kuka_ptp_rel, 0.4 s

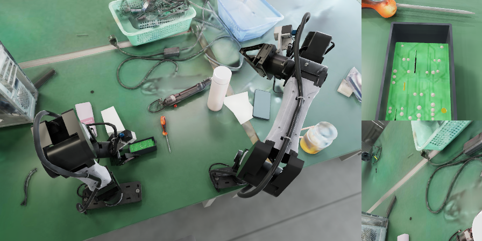R joints -37 62 68 -53 -63 17, 278 -249 348, 79 53 -32, 6 -58 -81, 42. L joints 21 88 22 -40 55 109, 160 144 31, 14 -82 -56, -98 -18 1, 57. Camera -197 41 865, 47 -10 -88, -16 -99 2

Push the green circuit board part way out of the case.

R: GRIP(41.2)
L: PTP_REL {A1 -0.10, A2 0.27, A3 0.23, A4 -0.14, A5 0.46, A6 -0.20}
L: GRIP(27.9)
